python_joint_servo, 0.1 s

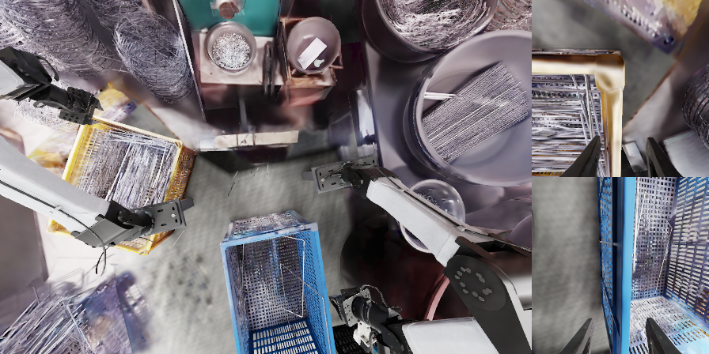R joints 171 117 69 -28 14 -9, -392 -204 -19, -18 28 -94, 6 96 27, 49. L joints 20 143 84 -29 -1 -41, 390 461 -139, 3 4 -100, 88 -48 0, 43. Camera 55 1 554, -2 -10 -99, -22 -97 10
right.servo_j([2.978, 2.050, 1.203, -0.493, 0.251, -0.161])
right.gripper.move(0.049)
left.servo_j([0.356, 2.490, 1.461, -0.507, -0.026, -0.720])
left.gripper.move(0.043)

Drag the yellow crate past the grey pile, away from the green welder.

right.gripper.move(0.050)
left.servo_j([0.366, 2.572, 1.473, -0.421, -0.026, -0.710])
left.gripper.move(0.044)
